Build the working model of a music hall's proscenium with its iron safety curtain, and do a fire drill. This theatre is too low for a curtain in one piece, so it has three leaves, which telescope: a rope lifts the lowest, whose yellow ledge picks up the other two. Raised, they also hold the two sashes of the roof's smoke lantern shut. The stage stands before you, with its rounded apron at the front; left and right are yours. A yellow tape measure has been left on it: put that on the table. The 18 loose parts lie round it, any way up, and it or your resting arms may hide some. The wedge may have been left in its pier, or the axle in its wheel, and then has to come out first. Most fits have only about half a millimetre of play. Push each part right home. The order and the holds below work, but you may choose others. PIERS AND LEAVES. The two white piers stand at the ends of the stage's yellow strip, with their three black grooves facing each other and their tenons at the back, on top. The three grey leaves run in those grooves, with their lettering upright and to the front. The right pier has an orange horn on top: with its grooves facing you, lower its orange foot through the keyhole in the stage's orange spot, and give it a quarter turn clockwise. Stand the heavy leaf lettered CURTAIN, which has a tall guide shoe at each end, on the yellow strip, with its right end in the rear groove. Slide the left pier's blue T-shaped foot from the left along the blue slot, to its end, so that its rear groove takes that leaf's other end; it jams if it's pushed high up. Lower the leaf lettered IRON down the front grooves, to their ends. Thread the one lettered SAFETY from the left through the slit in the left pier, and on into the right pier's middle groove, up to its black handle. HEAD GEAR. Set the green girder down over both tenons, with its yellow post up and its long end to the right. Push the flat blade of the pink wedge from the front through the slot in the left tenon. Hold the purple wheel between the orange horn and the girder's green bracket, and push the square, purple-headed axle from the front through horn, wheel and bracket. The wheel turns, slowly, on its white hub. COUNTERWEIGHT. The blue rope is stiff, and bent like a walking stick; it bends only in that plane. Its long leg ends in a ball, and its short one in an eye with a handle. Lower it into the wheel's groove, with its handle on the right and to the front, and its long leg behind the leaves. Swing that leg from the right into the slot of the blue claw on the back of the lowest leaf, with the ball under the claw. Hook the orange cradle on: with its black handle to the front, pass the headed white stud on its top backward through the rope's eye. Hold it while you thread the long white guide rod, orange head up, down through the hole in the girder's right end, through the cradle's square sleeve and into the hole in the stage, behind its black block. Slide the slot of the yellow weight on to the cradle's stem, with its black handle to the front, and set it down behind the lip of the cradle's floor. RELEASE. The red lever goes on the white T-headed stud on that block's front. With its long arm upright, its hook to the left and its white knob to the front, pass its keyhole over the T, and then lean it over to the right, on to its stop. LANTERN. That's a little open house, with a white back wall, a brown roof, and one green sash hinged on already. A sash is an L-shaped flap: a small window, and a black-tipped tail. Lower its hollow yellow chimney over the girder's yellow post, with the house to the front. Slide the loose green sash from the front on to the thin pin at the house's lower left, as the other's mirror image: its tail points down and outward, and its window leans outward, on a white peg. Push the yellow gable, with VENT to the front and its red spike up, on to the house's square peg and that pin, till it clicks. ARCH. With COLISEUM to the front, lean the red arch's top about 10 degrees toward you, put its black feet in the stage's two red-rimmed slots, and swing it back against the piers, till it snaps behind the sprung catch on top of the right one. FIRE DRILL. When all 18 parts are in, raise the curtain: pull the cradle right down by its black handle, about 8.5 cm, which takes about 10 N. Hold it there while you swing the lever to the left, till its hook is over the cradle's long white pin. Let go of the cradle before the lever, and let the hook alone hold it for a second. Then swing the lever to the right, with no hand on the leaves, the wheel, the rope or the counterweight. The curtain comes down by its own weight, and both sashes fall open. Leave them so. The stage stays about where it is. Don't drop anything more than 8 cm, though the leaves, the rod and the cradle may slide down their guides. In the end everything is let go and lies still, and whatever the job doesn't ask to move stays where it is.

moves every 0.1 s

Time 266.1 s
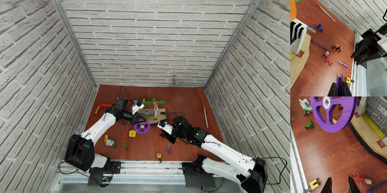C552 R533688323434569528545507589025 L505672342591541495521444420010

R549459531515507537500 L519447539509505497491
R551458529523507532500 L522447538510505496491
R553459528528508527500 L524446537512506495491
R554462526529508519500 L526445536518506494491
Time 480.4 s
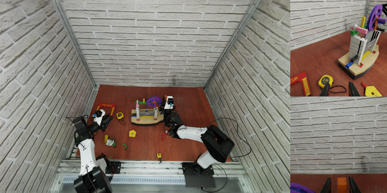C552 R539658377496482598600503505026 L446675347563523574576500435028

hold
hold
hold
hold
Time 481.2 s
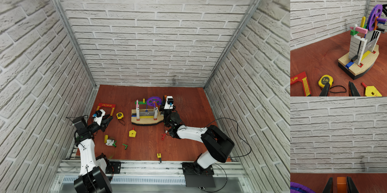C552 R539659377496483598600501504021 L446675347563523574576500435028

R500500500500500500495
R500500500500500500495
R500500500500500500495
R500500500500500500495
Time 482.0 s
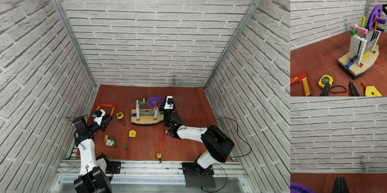C552 R539659377496483598600501504001 L446675347563523574576500435028

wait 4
R500500500500500500508
hold
hold
hold
R500502500
R501504501500500499500
R501505501
R501506500
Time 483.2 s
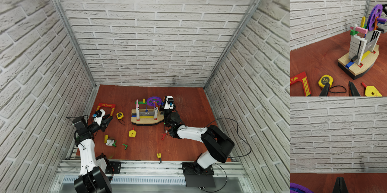C552 R539659378496483598600501504000 L446675347563523574576500435028

R499507499
R498508498
R498508498
R498509499
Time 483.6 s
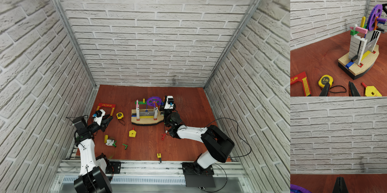C552 R539658378497482598600502504000 L446675347563523574576500435028

R498510499
R498510499
R498511499
R499511500
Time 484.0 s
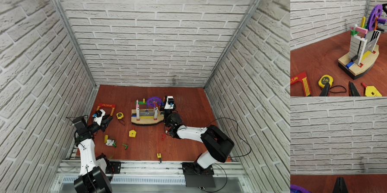C552 R539658377497481598600502504000 L446675347563523574576500435028

R499510500
R499505500
hold
hold
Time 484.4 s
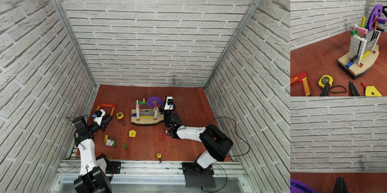C552 R539660378497483598600501503000 L446675347563523574576500435028

hold
hold
R503501490501501500514 L506506497491500494500
R507501480501503501510 L512511493482499487500
R500505472500499498505 L521516489472499482500
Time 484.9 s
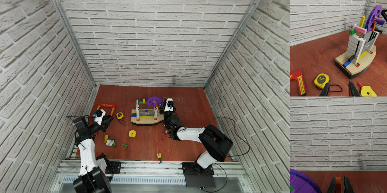C552 R540662376497483599600500503012 L447676347565524572576494435028

R494504469500495496500 L526517486467500480500
R494499479500489492500 L532517483462500481500
R496497490499485489500 L534515481459501483500
R501497497498483488500 L536512481458501487512
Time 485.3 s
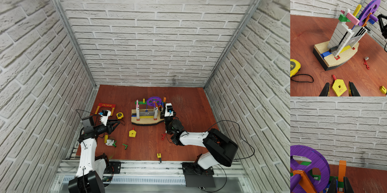C552 R539666368487486598599491512011 L460683341575536556566454441030

R504501498497483487500 L535510481458501490512
R504507495495482487500 L534511480457501495507
R503511492494481487500 L533512480457501498500
R499519486491477486500 L533512479457500503500
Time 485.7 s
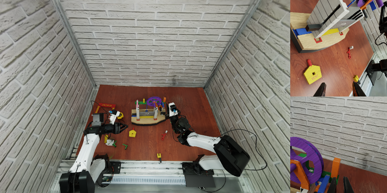C552 R543667367472492596595481526011 L473687334581550531559430460040

R496526481489473485500 L533512478458500507500
R501537466482464484500 L533512477459499512500
R508545453477457484500 L532512478460498516500
R523538442474459492500 L533513477462496521500
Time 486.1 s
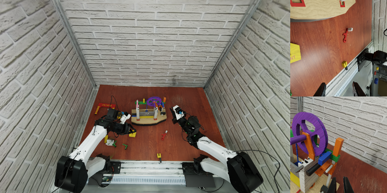C552 R549673362453507588584474547011 L485690327577563505563425482040

R529532434472461499500 L533514476463495525500
R534524440473472507500 L534516475468493530500
R536517448475480512500 L535517475472491534500
R534508466482491512500 L537518473480491537500
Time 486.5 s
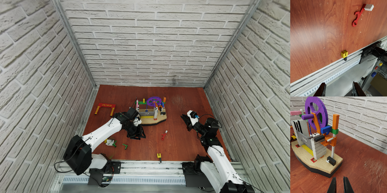C552 R567678349438522575574486565011 L500696318558578478581441502040

R533498481489500511500 L539518474487492539500
R522489489495502508500 L534516478494493534500
R514487493499501505500 L528514482499495530500
R505487494500499503500 L517512487503495525500
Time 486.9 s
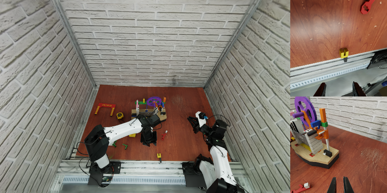C552 R579679346441524577579500561011 L518702307529591470596471504040

R499489495501497502500 L511510490504495523500
R496489496501497502500 L507511493506494521500
R497489496501497501500 L505511494507494521500
R497489497 L508514494508495520500
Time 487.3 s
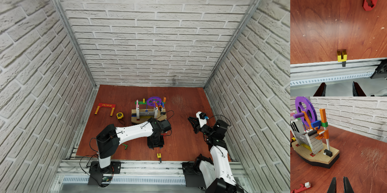C552 R579679346440524576579501561011 L525705303515595474599486505040

R497489497 L511515494509496518500
R498491498 L511518494508498514500
R499495498 L509521493506500510500
R499498498 L500520495503500508500
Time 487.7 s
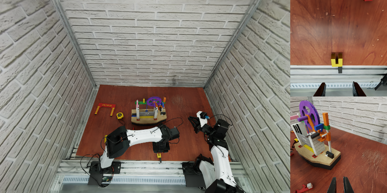C552 R578677345439523576578500563011 L530711299505598479600495504040

L497518497502499506500
L495511500502499505500
L493509501501499505500
L492507502501499505500
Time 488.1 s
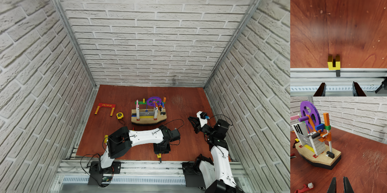C552 R578677345438523575578501563011 L531713298505598479600496504040

L491507501501499506500
L490507501501499506500
L490506501501499506500
L490506501501500506500
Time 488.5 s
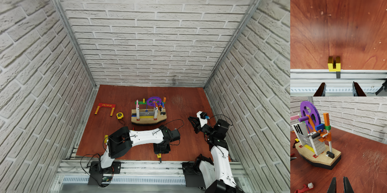C552 R578677345438523575578501563011 L531714299505598480600496504040

L492504501501500505500
L493502500500500503500
L496500500
L498499500
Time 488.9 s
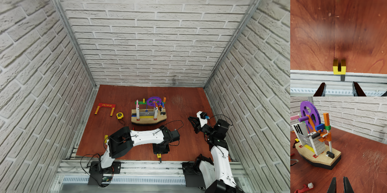C552 R578677345439523575578501563011 L529716299500598480600501504040

L500498500
L501498500
L501498500
L501498500
L501498500
L501498500
L501498500
L501498500
L501498500
L501507500500499499500
L501514500499498498500
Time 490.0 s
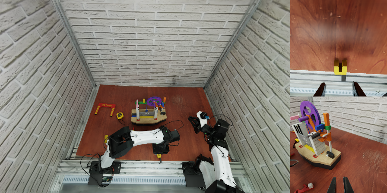C552 R578677345439523575578501563011 L528716298500598480600501504040

L501514500
L504513499499499497500
L508511498500499496500
L507509498499499497500
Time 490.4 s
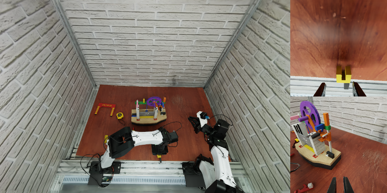C552 R578677345439523576578501563011 L527720298500598480600501504040

L506510498
L506510498
L505511497
L504512497
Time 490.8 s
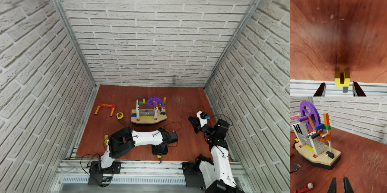C552 R578677345439523576578500563011 L528721298502598480600499505040

L504514497
L504513497
L503513496
L503512496
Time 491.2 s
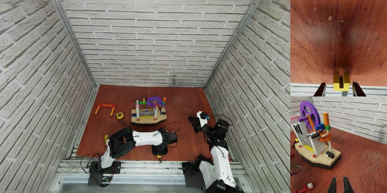C552 R578677345439523576578500563011 L528723298502598480600499505040

L503511496
L503510496
L503509496
L502508496
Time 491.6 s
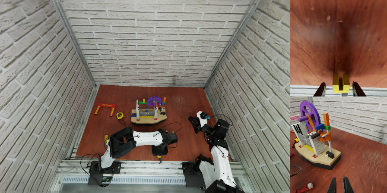C552 R578677345439523576578500563011 L528724298502598481600499505040

L502508496
L501507497
L501504498
hold
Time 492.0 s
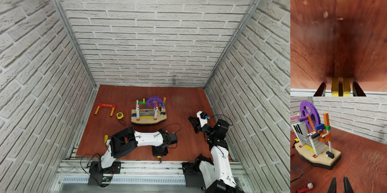C552 R578677345439523576578500563011 L529726297502598479600499506040

hold
hold
hold
hold
L500499501501500500460
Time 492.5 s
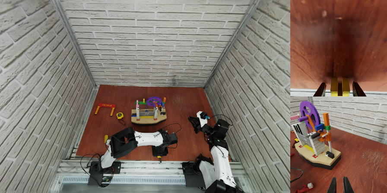C552 R578677345439523576578500563011 L529726297502598479600499506032

L500499500501501500460
L500500500501501500477
L500500501500500500477
L500499501500500500477
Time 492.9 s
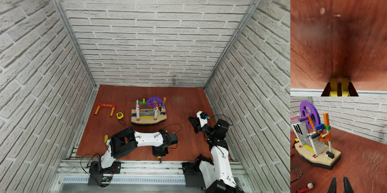C552 R578677345439523576578500563011 L529726297502598479600499506024

L499500501
L500500501
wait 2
R505523489483515503500 L494488497498502502490
R510546478465530506500 L488477493496503505490
R505554455459535504520 L491472496493506502490
R500561436457535502520 L499467501491509496490
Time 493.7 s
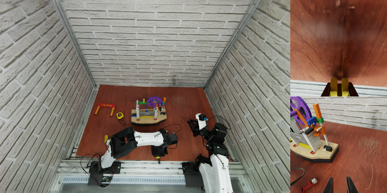C552 R578679340452533581587508549020 L526724296497597476600504504024

R494553427465521495511 L504472507488511491490
R492543425472508490500 L504476512487512489490
R491528433481491483500 L502481514487513488490
R488514440490477479500 L501485513487513488490
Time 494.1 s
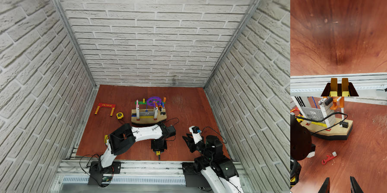C552 R566686315451553569584510553031 L527718301503594465600495494024

R490508454497472477500 L500488513488513487490
R489506462502469478500 L499490514488513487490
R491508471505469477500 L499489518492516484490
R492509478508470476500 L500488522495518481490
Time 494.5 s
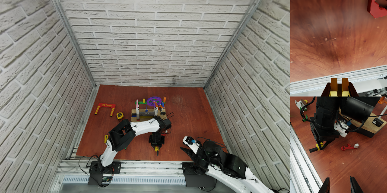C552 R559685300437562547556495583031 L525717307509590456597483484024

R492508483511470477500 L493483532504522476490
R490507483514468478500 L488478541512525473490
R489505483517466480500 L479468542522522474490
R487504483519465481500 L474457540530519475490
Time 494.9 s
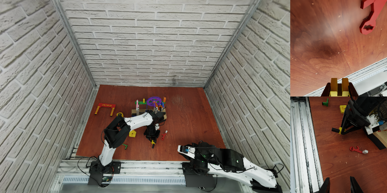C552 R555686294436570532520475595031 L519714318519590461588467466024

R487503487522466483500 L475449529533512478490
R485502489524467485500 L478448522533506481490
R482500492528468488500 L483458512525501485490
R478497493530469492500 L486466505518499488490
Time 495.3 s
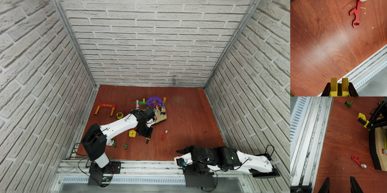C552 R550687289437574524480455587031 L510700321532593484580464452024

R475494497533471495500 L493475504512498491490
R473493500536474497500 L496481504510498493490
R470493503539477499500 L500486506507499494490
R468495504541480500500 L502489507506499495490
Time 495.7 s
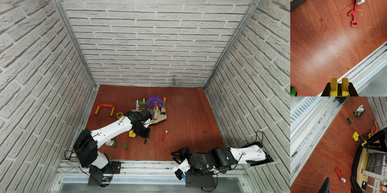C552 R541684287431567528456431557031 L507696320535593489579464451024

R466495507543485501500 L504490507505499495490
R464491509544489503500 L504490508505499495490
R463488511543495506500 L504490507505499495490
R463485513543500509500 L504490507505499495490
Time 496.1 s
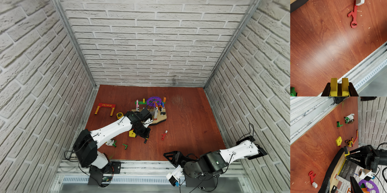C552 R530683288426552542450415518031 L507696321536593490579464450024

R466490515538506509500 L504491506504499495490
R469494517534510509500 L503494505503499497490
R476499520525514509500 L502497503
R482501521518514509500
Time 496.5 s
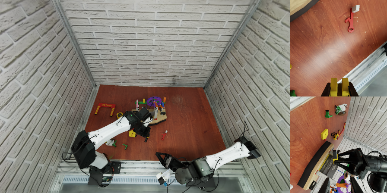C552 R521685291427536558451413493031 L508694322539592494578463450024

R487498522512515511500
R490495524509516512500
R490498524507514511500
R489503523507512509500
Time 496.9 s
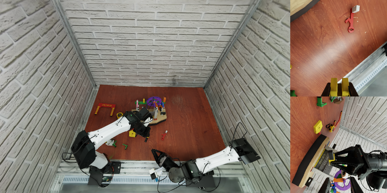C552 R515687298434524571455411489031 L508694322539592494578463450024

R491511525505509503500
R491517525504505498500
R495516524502504497500
R496516520501502496500
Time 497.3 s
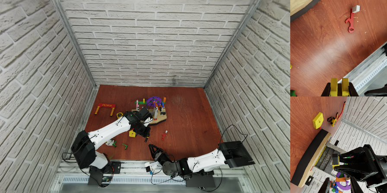C552 R512692306441523577452413489031 L508694322539592494578463450024

R499511511
R501507505
R502504501
R502505501
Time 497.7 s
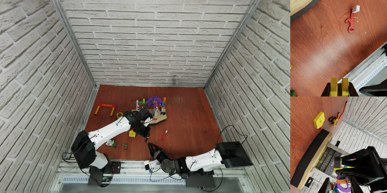C552 R511693307441523577452413489031 L508694322539592494578463450024

R503505502
R504505502
R504506502
R504506501
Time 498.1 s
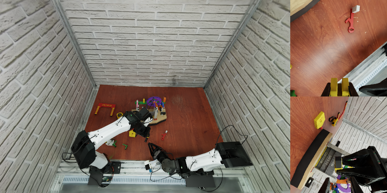C552 R511693308441523577452413489031 L508694322539592494578463450024

R503504501
R501502500
hold
hold
R494501506500501501500
